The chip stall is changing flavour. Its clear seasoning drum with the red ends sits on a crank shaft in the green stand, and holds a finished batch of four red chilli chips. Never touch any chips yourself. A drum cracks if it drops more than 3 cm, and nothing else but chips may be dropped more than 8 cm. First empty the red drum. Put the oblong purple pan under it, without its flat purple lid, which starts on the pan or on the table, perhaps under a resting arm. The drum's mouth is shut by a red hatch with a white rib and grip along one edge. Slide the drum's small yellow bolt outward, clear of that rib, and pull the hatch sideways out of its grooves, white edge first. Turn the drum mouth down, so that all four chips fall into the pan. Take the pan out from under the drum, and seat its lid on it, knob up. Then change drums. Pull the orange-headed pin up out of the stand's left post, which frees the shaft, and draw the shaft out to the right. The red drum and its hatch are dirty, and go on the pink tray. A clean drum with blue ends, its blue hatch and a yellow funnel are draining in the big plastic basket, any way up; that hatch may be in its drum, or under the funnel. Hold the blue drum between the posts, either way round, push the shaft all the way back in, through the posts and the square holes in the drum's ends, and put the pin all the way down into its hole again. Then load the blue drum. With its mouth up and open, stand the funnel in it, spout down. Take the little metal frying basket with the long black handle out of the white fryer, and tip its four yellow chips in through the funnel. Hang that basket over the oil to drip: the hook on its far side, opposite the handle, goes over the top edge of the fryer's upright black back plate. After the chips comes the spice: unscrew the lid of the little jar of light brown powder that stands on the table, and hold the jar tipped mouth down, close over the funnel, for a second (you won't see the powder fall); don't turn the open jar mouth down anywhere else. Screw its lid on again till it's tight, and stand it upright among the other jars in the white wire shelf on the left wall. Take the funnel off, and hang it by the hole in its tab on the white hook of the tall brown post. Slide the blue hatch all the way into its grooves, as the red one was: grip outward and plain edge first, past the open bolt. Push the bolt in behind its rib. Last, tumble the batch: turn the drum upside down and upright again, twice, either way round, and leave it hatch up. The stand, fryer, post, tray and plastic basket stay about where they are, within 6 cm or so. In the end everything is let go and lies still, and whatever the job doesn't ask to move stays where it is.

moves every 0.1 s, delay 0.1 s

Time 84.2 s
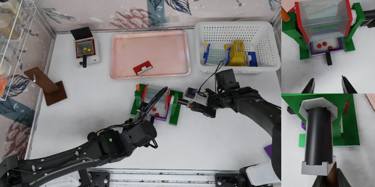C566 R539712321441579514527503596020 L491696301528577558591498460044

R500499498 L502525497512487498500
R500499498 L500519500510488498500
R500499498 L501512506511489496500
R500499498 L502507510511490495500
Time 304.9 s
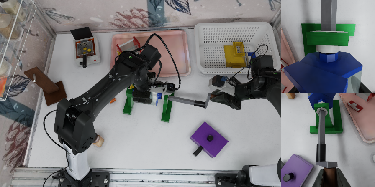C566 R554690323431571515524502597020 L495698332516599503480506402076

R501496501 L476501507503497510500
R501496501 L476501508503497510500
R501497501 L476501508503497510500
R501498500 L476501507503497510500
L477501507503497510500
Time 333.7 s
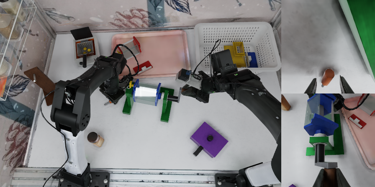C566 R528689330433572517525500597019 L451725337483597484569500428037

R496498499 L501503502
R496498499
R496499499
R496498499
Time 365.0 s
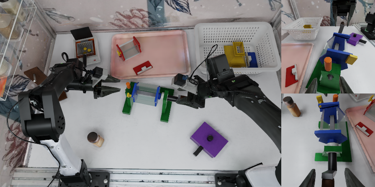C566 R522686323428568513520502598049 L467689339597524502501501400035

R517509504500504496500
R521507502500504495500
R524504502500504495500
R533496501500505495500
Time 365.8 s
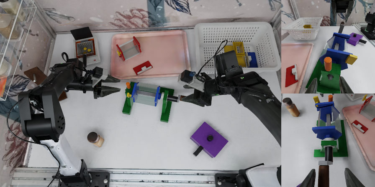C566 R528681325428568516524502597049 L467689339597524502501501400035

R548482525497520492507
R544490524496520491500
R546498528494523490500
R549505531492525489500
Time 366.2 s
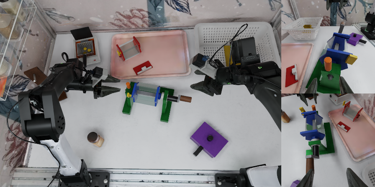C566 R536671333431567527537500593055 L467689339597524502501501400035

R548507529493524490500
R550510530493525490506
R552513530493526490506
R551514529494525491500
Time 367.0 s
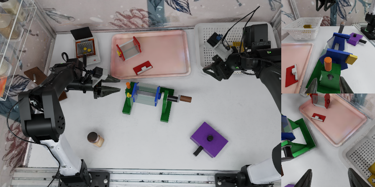C566 R551674349447575540565506575060 L467689339597524502501501400035

R557519534497526492500
R556517533497526492500
R558518533497526492505
R558518533497527491505
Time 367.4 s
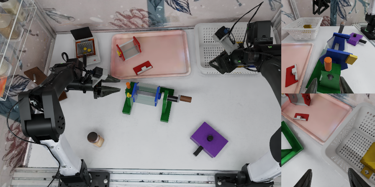C566 R561680360457578546580508560061 L467689339597524502501501400035

R558518531497526491500
R560519530496527491500
R561519531496527491500
R561517529497526491500
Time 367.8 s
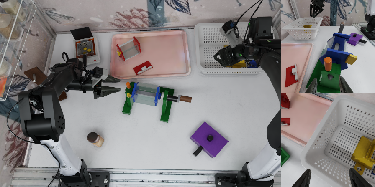C566 R570686369468581550590509544065 L467689339597524502501501400035

R562518528496527491500
R562518526496527491500
R559515523496525492500
R557515518496523492500
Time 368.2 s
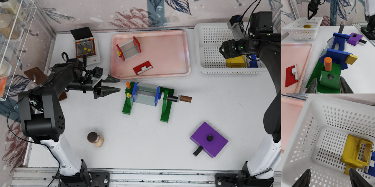C566 R578691379479583552596508526065 L467689339597524502501501400035

R554513514496521492500
R552512510496519492500
R547511505496517492500
R546511501495515492505
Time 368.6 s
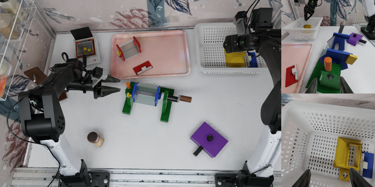C566 R584694386487583554599507514065 L467689339597524502501501400035

R544510500495514492505
R544509500495514493500
R544510498495513493500
R543510496495512493500
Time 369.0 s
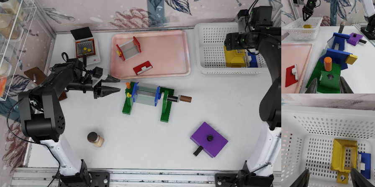C566 R587695389490584554599507507069 L467689339597524502501501400035

R542510496495512492500
R542510496495512492500
R540509495495511493500
R538508493495510493500
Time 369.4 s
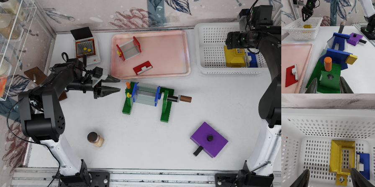C566 R589696390492584554600507504069 L467689339597524502501501400035

R537507492495509493500
R537506491496509493500
R537506491496508493500
R537506491496508492500
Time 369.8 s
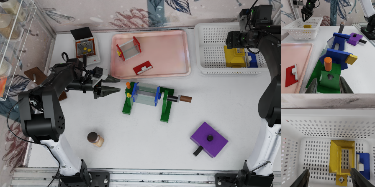C566 R589696390493584553600507502069 L467689339597524502501501400035

R537507491496508492500
R536507491496508492500
R536506491496508493500
R536506491496508493500
R536506491496508493500
R536506491496508493500
R536506491496508493500
R532506492496507493500
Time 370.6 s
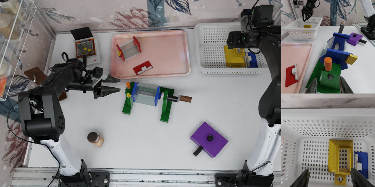C566 R592696390495585553600506500069 L467689339597524502501501400035

R521505493497504494500
R508504496498501496500
R502503497498500498500
R500503498
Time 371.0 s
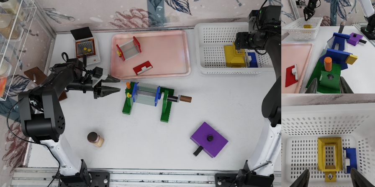C566 R599697388501586551600503494069 L467689339597524502501501400035

R500503498
R500502499
hold
hold
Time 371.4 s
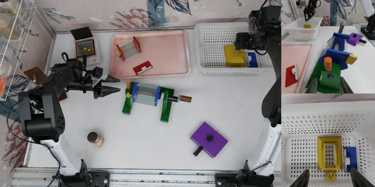C566 R599697388501586550600503494069 L467689339597524502501501400035

hold
R500503500
R500506500
R501512499
R501520499
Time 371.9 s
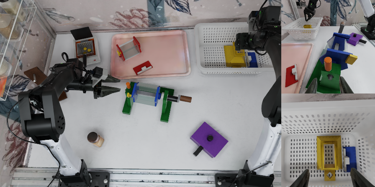C566 R599698388502587550600502494069 L467689339597524502501501400035

R501526499
R502526501
R502522506
R502520508
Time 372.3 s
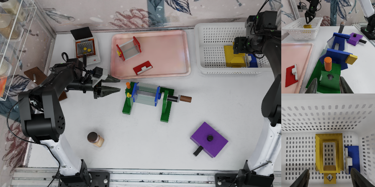C566 R599704387501587549600502494069 L467689339597524502501501400035

R501519509
R501518509
R500513507
R501509507
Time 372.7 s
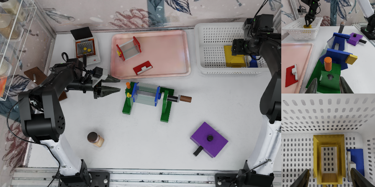C566 R599710389501588548600502494069 L467689339597524502501501400035

R501505508
R502504509503500499500
R501503508
R501503509
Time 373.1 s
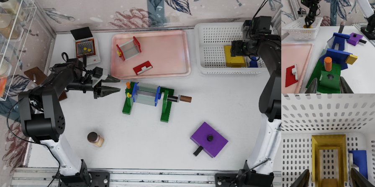C566 R600713390501588548600502494069 L467689339597524502501501400035

R501502510
R501501509
R500501507
R500500506
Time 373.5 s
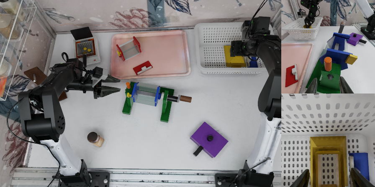C566 R600715391502588548600501494069 L467689339597524502501501400035

R500499506
R500499506
R500498505
R500498505
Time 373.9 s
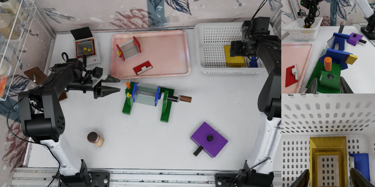C566 R600715391502588548600501494069 L467689339597524502501501400035

R500498505
R500498505
R500498505
R500498505
R500498504
R500498504
R500497504
R500498504
R500498504
R500498504
R500498504
R500498504
R500498504
R500499503
R499499501
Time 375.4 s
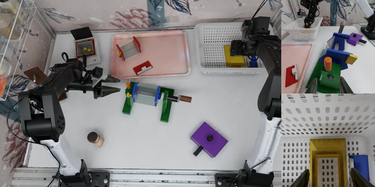C566 R600715392502587549600501494069 L467689339597524502501501400035

hold
hold
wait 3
R499500500500499500460 L499498500500499501500
R499500500500499500460 L498496501501498502500
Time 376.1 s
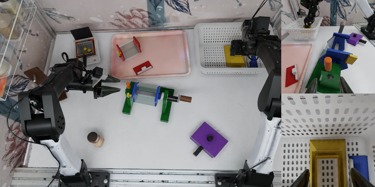C566 R600715393502587550600501494060 L467689339597524502501501400035

R499500500500499500460 L496489502502493506500
R500500500500500500460 L494482502503489509500
R499500500500500500460 L494471502505485512500
R499500500500500500460 L494464507508483513500
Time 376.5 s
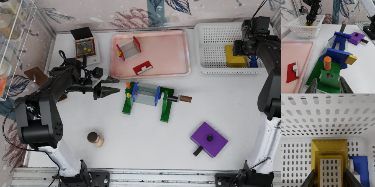C566 R600715393502587550600501494046 L466687338596529507507501400035

L500466504509482510500
L506470501509482507500
L514471494511483503500
L521467492515484501500
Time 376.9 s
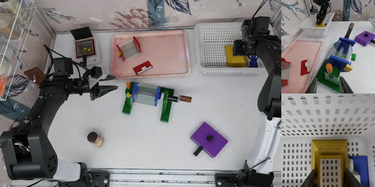C566 R600715393502587550600501494046 L466677336590536524522510403035

L517470497514487500500
R500498500 L518467498516485498500
R500495500 L520467497517483497500
R500494500 L519472494516484496500
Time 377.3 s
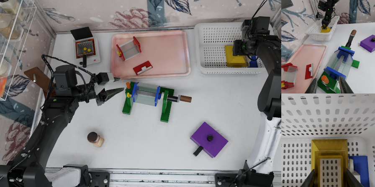C566 R600715393502587550600501494046 L473671330587533537532520407035

R500485500 L519464494519482493500
R500476500501500500490 L519460495520478491500
R501464500503500500490 L522462491519477489500
R501456498504500499490 L520460493520475487500
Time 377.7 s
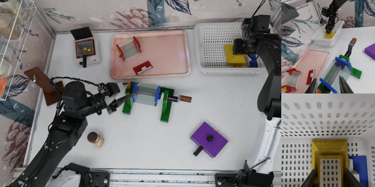C566 R600713393502587550600501494046 L482665323583525549542530414035

R501448497505500499490 L514462498519473486500
R501437498507500499490 L511464499517472486500
R501428499509500499490 L508466507515474487500
R502427499510500499490 L505465514514476487500
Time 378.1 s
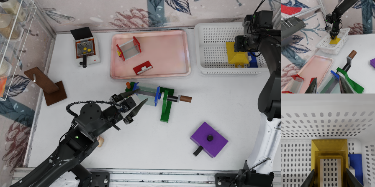C566 R600706393502586551600501494046 L493661316577513562554538425035

R501430497509500499490 L500470522511480488500
R501435495508500499490 L499474523509485490500
R502439494506500501490 L497470515509490490500
R503441493505500502490 L496465508509494489500
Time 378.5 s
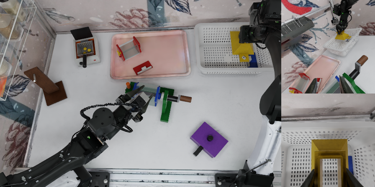C566 R600691394503582557600500494046 L496662321567509573565540435035

R505447490502499508490 L496464504509496489500
R506459487498499514490 L497467502508497490500
R491477482493499521490 L497469502507497491500
R477499478488500526490 L497471502507497492500
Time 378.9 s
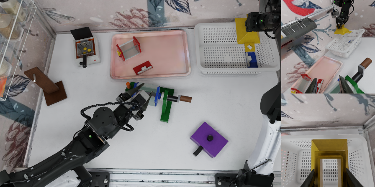C566 R601672395499578563600505496046 L496660322566507574567540437035

R459512474483501529490 L496471502507497492500
R448510476484502529490 L496472502507497492500
R453501481488502524490 L496472502507497492500
R453495481489503523490 L497472501507497492500
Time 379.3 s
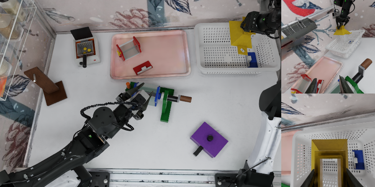C566 R594673391484582555597524493046 L496660322566507575567540437035

R456492480489504524490 L497473501507497492500
R464490482491504521490 L497472501507497492500
R462488480489504521490 L496473501507497492500
R459486477488504522490 L496473501507497492500
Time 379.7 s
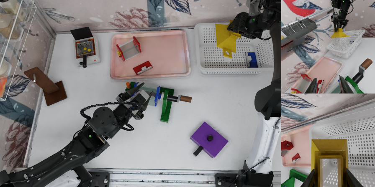C566 R579674388468582548590542487046 L496659322566506575567540437035

R464484478489504520490 L496473501507497492500
R462482476488504520490 L497473501506497492500
R460480473486505521490 L496473501506497492500
R467480475488504518490 L497473501506497492500
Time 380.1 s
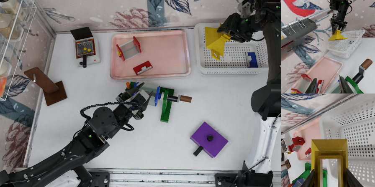C566 R568674384456580540581555479046 L496659322566506575567540437035

R464477472487504519490 L497473501506497492500
R463474469485504520490 L497473501506497492500
R470474471487504518490 L497473501506497492500
R467471468485504518490 L497473501506497492500
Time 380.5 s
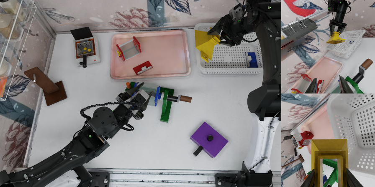C566 R557673379446578532571563468046 L496659322566506575567540438035

R465469466484504519490 L497476500506498493500
R471470469486504516490 L498481499505499494500
R469468467484503517490 L498488499504499496500
R468467464482504518490 L499492499502499498500
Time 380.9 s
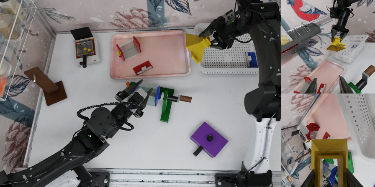C566 R549670375438574525562566458046 L495655323565500576570539440036

R475470469485503515490 L499495499
R473469466483503516490 L499496499
R471467463480503517490 L499497499
R478469467483503514490 L499497499
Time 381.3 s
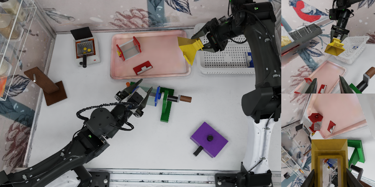C566 R539667368429569516552566445046 L495654323564499577571539441036

R475468464481503514490 L499497499
R473466461478503515490 L500497499
R470463457475503516490 L499497499
R469461454472503517490 L500497499
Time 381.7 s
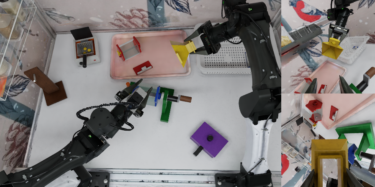C566 R531663362423563507543561433046 L495653323564499577571538441036

R470463457472503517490 L500497499
R472465460472504516490 L500497499
R474468467475505516490 L500497499
R473470472478505516490 L500497499
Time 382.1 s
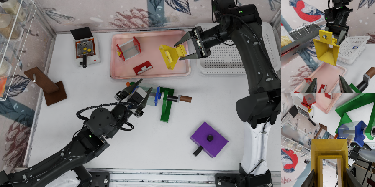C566 R520658353416554495534547419046 L495653323564499577571538442036

R475473477483505517490 L500497499
R478475481487505516490 L499497499
R484476485491504515490 L499498499
R488476488494503513490
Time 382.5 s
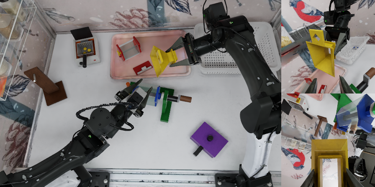C566 R513658347411545491526535410046 L495653323564498577571538442036

R491477488496501512490
R493479487496500511490
R494480485496500510490
R495480484497499510490
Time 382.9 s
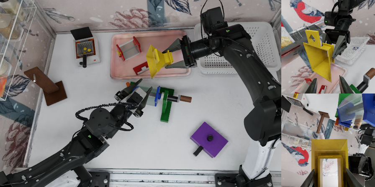C566 R509658345408537492520531407046 L495653323564498577572538442036

R496480483497499509490
R497479484498499509490
R499480486499498508490
R500480488499498507490
